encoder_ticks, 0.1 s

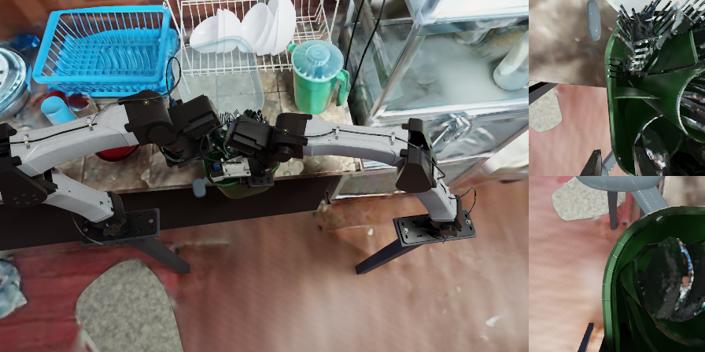R joints 70 128 120 -59 -9 -24, 84 87 134, -7 41 -91, 97 23 3, 6. L joints -76 80 77 -76 -9 -83, 127 194 192, 22 -12 -97, 26 -95 18, 26. Camera -242 29 930, 39 1 -92, 0 -100 -1
2849,3503,3416,1376,1946,1776,6,1186,2964,2927,1188,1945,1099,26

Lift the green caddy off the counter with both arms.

2849,3506,3427,1369,1948,1776,0,1269,2921,2827,1274,2062,1150,26
